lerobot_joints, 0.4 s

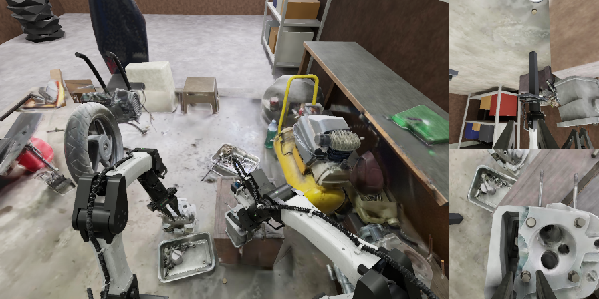R joints 35 83 65 -51 -9 -6, 252 -63 450, 20 32 -93, 68 -72 -10, 22. L joints 0 111 83 -90 33 -46, 258 180 423, -40 -55 -74, 82 -58 -1, 21. Camera -84 -14 1118, 70 5 -71, 8 -100 1
{"right_j1.pos": 34.9, "right_j2.pos": 83.1, "right_j3.pos": 65.2, "right_j4.pos": -51.4, "right_j5.pos": -8.8, "right_j6.pos": -5.8, "right_grip.pos": 23, "left_j1.pos": 0.2, "left_j2.pos": 111.2, "left_j3.pos": 82.7, "left_j4.pos": -89.9, "left_j5.pos": 33.0, "left_j6.pos": -45.9, "left_grip.pos": 22}

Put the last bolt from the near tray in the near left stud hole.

{"right_j1.pos": 35.5, "right_j2.pos": 71.2, "right_j3.pos": 65.6, "right_j4.pos": -59.1, "right_j5.pos": -1.6, "right_j6.pos": 2.8, "right_grip.pos": 23, "left_j1.pos": 0.2, "left_j2.pos": 111.2, "left_j3.pos": 82.7, "left_j4.pos": -89.9, "left_j5.pos": 33.0, "left_j6.pos": -45.9, "left_grip.pos": 23}
